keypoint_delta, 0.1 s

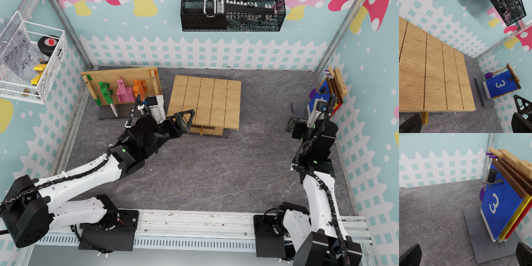R 374 705 452, 25 33 91, 97 -3 -25, 95. L -52 673 438, 60 22 77, 61 -74 -26, 88. Camera 922, 0 87 48, 100 0 0

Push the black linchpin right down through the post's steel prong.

R498498497491501499501503501 L482513488488537523431503516
